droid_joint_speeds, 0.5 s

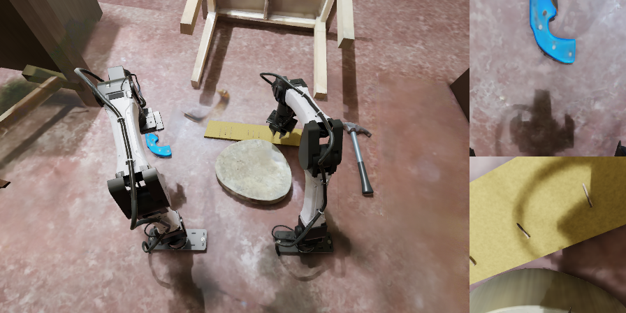R joints 11 122 106 -76 0 41, 395 -143 91, -4 0 -100, -50 -87 2, 21. L joints 20 89 97 -85 0 0, 287 325 243, 21 9 -97, 34 -94 -1, 91. Camera -162 40 915, 48 -1 -88, 2 -100 2

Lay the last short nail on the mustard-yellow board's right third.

[0.36, -0.17, -0.20, 0.02, 0.00, 0.81, 0.77, 0.00, 0.00, 0.00, 0.00, 0.00, 0.00, 0.00]
